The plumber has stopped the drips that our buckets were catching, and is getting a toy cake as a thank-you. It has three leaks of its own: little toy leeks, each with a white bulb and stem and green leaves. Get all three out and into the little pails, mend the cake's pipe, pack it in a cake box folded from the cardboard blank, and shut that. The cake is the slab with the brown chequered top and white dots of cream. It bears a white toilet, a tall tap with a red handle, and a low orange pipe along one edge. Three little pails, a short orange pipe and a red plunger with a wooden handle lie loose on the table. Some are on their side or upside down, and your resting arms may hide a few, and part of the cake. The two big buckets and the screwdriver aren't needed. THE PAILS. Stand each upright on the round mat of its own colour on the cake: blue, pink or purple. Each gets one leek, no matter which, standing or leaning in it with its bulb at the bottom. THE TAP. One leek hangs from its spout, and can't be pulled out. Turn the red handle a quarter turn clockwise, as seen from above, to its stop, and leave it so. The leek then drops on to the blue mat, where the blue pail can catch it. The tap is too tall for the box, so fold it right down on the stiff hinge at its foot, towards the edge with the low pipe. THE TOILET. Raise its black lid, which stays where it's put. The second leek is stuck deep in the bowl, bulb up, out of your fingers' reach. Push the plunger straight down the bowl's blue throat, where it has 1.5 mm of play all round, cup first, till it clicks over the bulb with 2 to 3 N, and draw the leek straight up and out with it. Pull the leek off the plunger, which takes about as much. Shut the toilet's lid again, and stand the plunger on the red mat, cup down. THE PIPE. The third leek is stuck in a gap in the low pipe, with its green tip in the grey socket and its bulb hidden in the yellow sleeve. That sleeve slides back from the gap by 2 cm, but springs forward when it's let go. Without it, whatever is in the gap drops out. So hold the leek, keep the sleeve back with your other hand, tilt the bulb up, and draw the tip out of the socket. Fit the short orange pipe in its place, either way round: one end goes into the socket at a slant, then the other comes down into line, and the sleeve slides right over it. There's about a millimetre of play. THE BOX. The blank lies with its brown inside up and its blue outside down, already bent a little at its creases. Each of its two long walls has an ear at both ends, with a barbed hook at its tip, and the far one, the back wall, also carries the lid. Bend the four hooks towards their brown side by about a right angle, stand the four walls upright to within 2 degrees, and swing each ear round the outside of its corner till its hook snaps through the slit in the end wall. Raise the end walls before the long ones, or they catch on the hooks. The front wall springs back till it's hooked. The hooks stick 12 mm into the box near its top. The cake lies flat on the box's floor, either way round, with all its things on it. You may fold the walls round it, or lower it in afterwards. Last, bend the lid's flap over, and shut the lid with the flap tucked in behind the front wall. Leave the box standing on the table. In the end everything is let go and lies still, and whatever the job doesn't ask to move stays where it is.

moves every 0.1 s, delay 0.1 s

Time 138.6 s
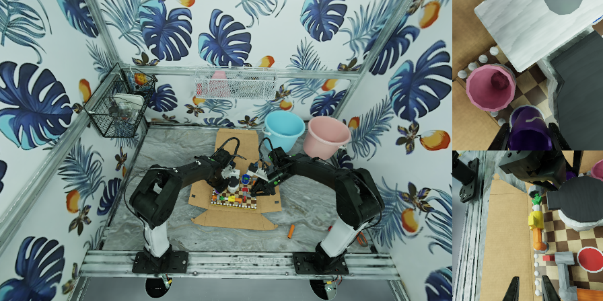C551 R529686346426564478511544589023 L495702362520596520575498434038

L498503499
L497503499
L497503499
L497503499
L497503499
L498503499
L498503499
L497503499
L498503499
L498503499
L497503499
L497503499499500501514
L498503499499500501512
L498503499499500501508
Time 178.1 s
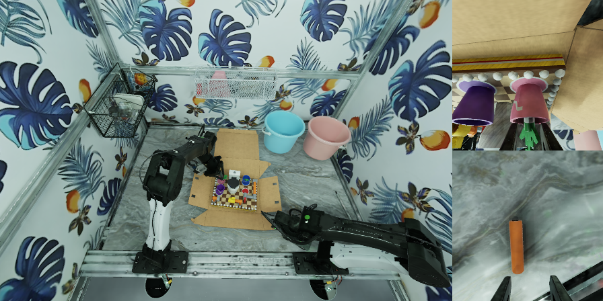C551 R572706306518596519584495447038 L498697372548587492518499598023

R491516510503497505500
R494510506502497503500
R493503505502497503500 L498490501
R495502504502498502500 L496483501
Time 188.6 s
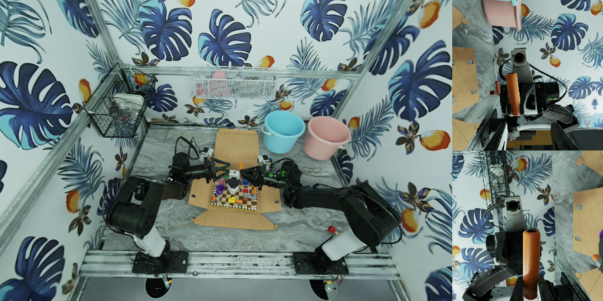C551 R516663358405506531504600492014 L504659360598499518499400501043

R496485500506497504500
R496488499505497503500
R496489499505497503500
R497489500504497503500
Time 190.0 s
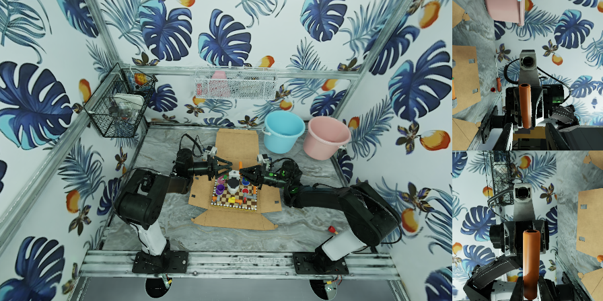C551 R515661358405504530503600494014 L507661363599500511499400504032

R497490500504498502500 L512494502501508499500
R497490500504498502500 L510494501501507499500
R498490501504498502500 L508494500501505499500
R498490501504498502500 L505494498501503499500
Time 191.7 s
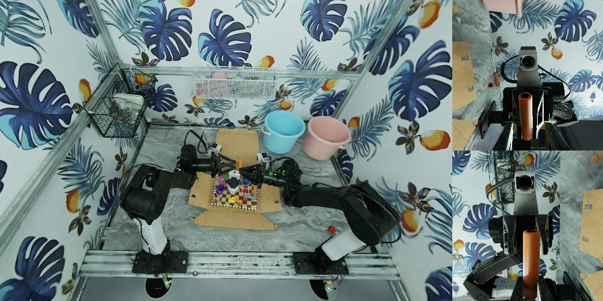C551 R515659358404502529501600496014 L510660364600499505499400504032

R499497500
R499498500
R500498500
R500498500
R500498500
R499498500
R499498500
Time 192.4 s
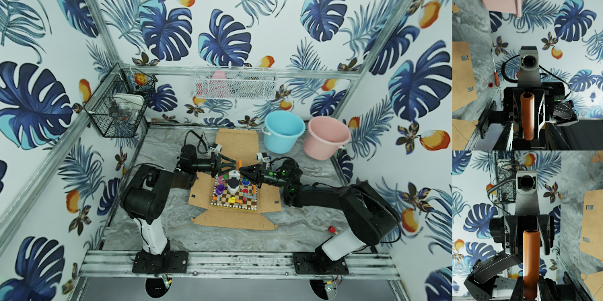C551 R515659358404502529501600497014 L510660364600499505499400504032

R500497500
R500498500
hold
R500498500 L504500500500492501500
R500498500 L508501500500485501500
R500498500 L507501500499485501500
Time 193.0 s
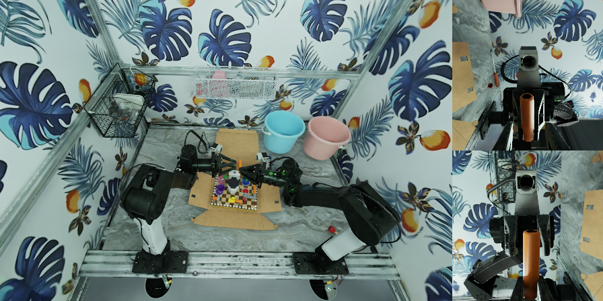C551 R515659358404502528501600497014 L512660364600499507499400504032

R499498500 L505499502500487500500
R499498500 L503497507501489500500
R500498500 L503499506501490500500
L504499505501491500500
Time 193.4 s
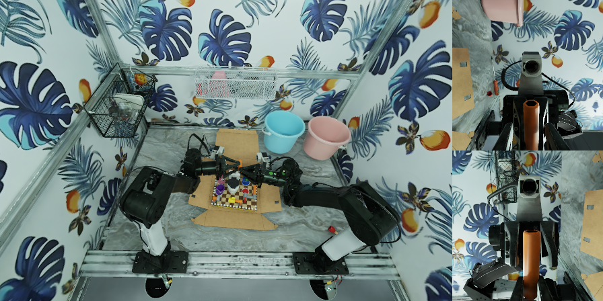C551 R515659358404502528501600497014 L515660364599499516498400504032

L505499502501492500500
L502499502501493501500
L498499502501494501500
L496499502501495501500
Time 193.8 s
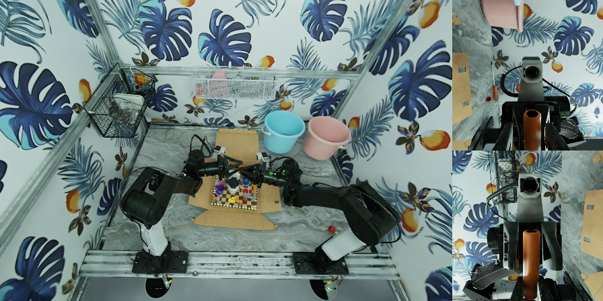C551 R515659358404502528501600497014 L517660364598499519498400504032

L496499500501496501500
L496499499501497501500
L496499499
L496499499
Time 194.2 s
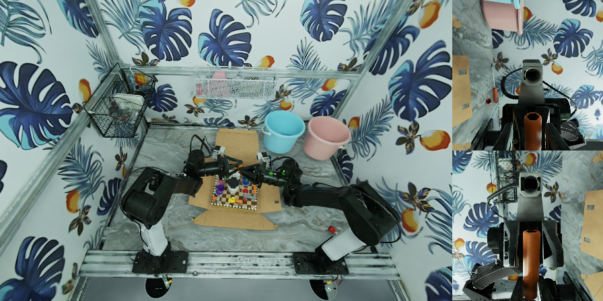C551 R515659358404502528501600498014 L517660365598499520498400504032

L496499499
L496499499
L496499499
L496499499
L496499499
L497499499
hold
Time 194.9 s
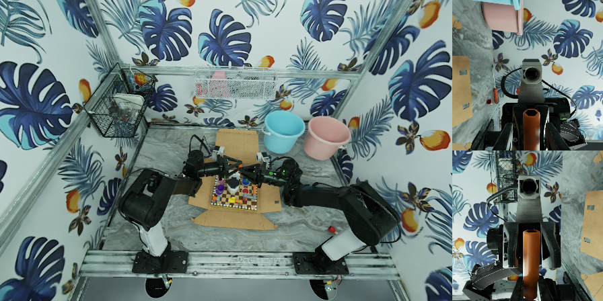C551 R515659358404502528501600498014 L517660365598500521499400503032

hold
hold
hold
L500501500500500500495
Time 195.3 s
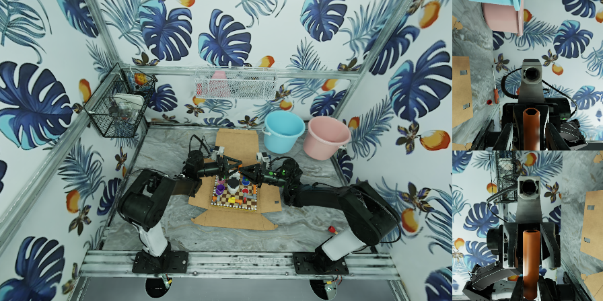C551 R515659358404502528501600498014 L516660364598500522499400504032

L500500500500500500495
L500500500500500500490
L500500500500500500490
L500500500500500500490
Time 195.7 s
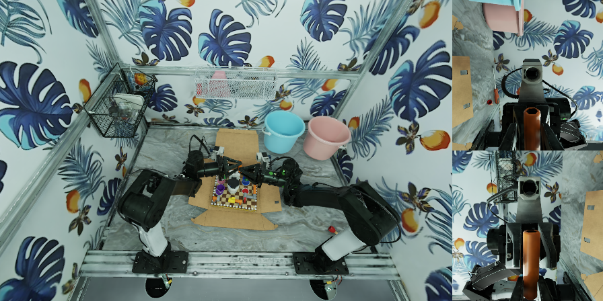C551 R515659358404502528501600498014 L516660364598500522499400504022

L500500500500500500490
L500501501499500500491
L500502501499500500493
L500502500499500500495
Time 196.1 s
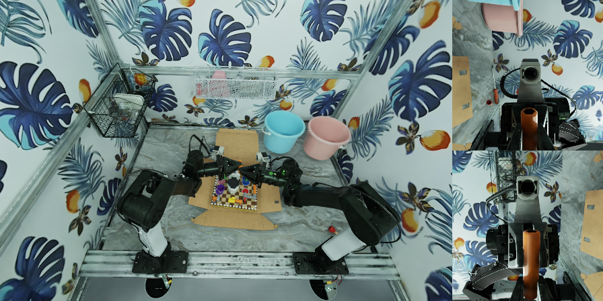C551 R515659358404502528501600498014 L516660364598500522499400503014

L500502500499500500495
L500502500499500500505
L500502500
hold
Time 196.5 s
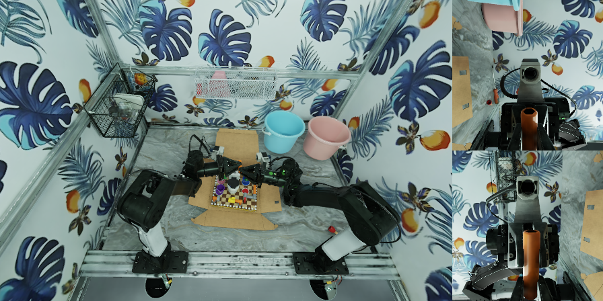C551 R515659358404502528501600498014 L516660364598500522499400503014

hold
hold
hold
L500502500
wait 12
R500500500500500501516
R500500500500500501516
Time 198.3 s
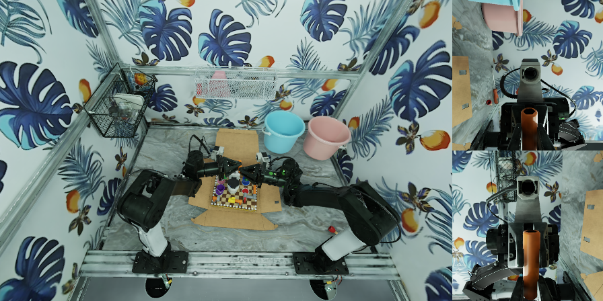C551 R515659357404501528501600498018 L516660364598500522499400504014

R500500500499500500510
R500503500 L501498500
R500503500 L501498500
R500503500 L500498501
R499503500 L500498501
R500503500 L500498501
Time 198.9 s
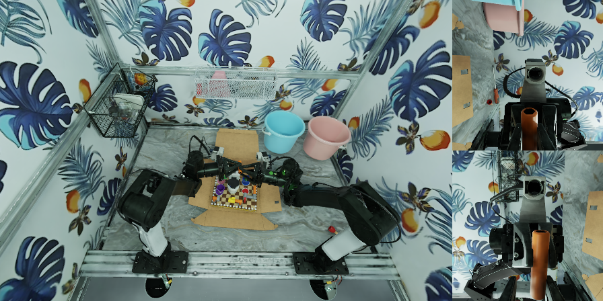C551 R514658358404501528500600499028 L516660364598500522499400504014

R500503500 L501498500
R500503500 L500498501
R500503499 L500498501
R500503499 L500498501
R515503495 L501498500
R529503490 L501498500
R535503487 L501498500
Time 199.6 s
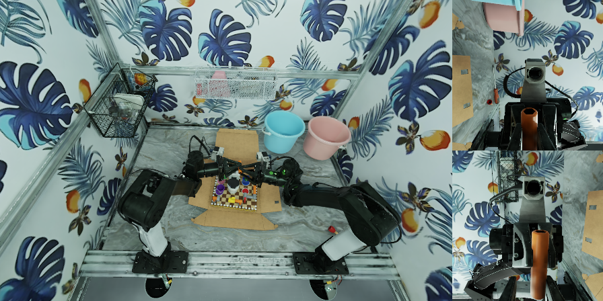C551 R516658358404501528500600498029 L516660364598500522499400504014

R534499483505497499494 L499484498507502503500
R528499479510494498494 L497469495514504507500
R519503481509494498500 L497466495515504507500
R510500481514493497500 L497451493520506508500
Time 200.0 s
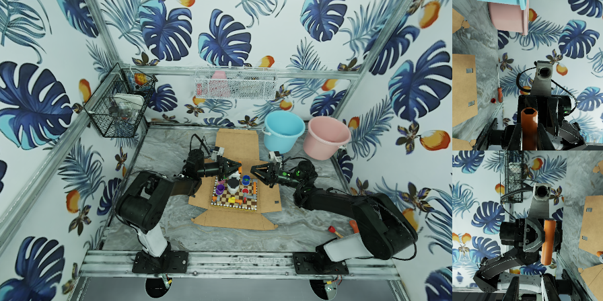C551 R528654355404498529499600506023 L516657364598504521504400499014

R502496482519492497500 L495454491521507510500
R501497485516493497500 L494468492516506509500
R502495487519494498500 L493466490517506510500
R502493487521494497500 L492465488518507512500
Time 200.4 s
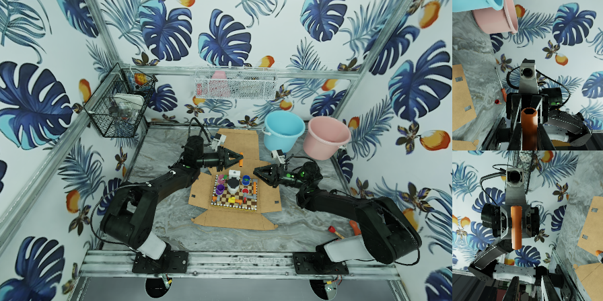C551 R529651352403495522499598521023 L516645363598509517512402482014

R502494489518495498500 L494468490515506510500
R502492488521495498500 L492462487519507510500
R502488488524495498500 L491465485520507512500
R502485487527494497500 L490467484522508514500
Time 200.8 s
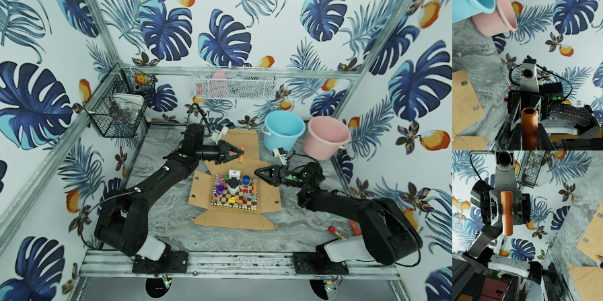C551 R529649349402492517499593536023 L515637362598517514520407468014

R502482487529493497500 L489469483524509514500
R502482487530493498500 L488483481524508515500
R502484487530493498500 L488494481524508516500
R502488487529493497500 L488503482525508516500
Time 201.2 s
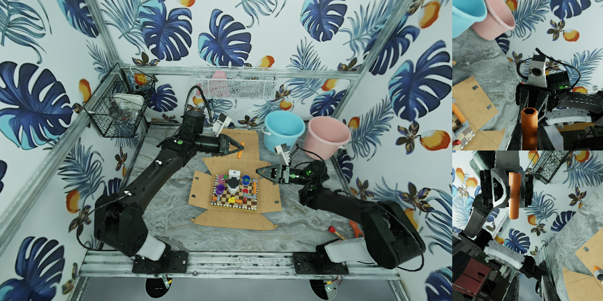C551 R529642346401489506495578562023 L513629359595529512530422446014

R501488488529493496500 L488504483526508516500
R498500490527491492500 L490503483528509515500
R495514493523491487500 L490500483528509514500
R491535498515491482500 L490497484528509513500
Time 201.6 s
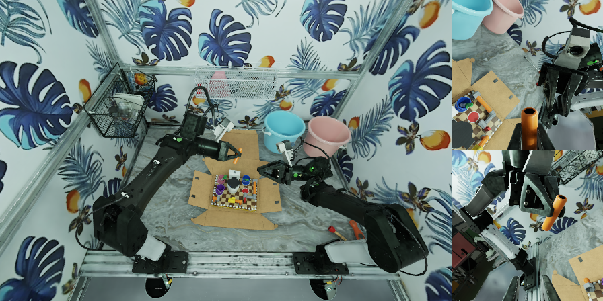C551 R529637343400493496493556583023 L511635356590542511537440429014

R488552500507491478500 L490495486528508512500
R490556499500493480500 L492492488524507509500
R488565497496493478500 L492492489523507509500
R488571497494493476500 L492494490522506509500
